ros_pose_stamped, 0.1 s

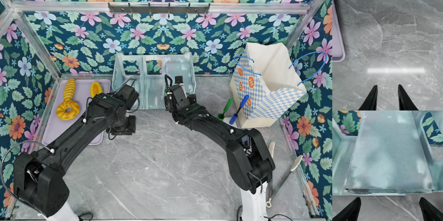R 513 -77 117, 78 -5 -62, 2 -99 11, 87. L 341 148 142, 17 1 -99, 1 -100 -1, 30. Camera -5 -2 853, 53 -1 -85, 0 -100 1
right_pose: {position: {x: 0.5133, y: -0.0768, z: 0.1172}, orientation: {x: 0.899, y: 0.034, z: 0.434, w: 0.045}}
right_gripper: {position: 0.0874}
left_pose: {position: {x: 0.3405, y: 0.1479, z: 0.1419}, orientation: {x: -0.996, y: -0.003, z: -0.086, w: 0.003}}
left_gripper: {position: 0.0303}

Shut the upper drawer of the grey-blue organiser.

right_pose: {position: {x: 0.5234, y: -0.0748, z: 0.1034}, orientation: {x: 0.904, y: 0.044, z: 0.422, w: 0.045}}
right_gripper: {position: 0.0869}
left_pose: {position: {x: 0.3405, y: 0.1478, z: 0.1419}, orientation: {x: -0.996, y: -0.003, z: -0.086, w: 0.003}}
left_gripper: {position: 0.0299}
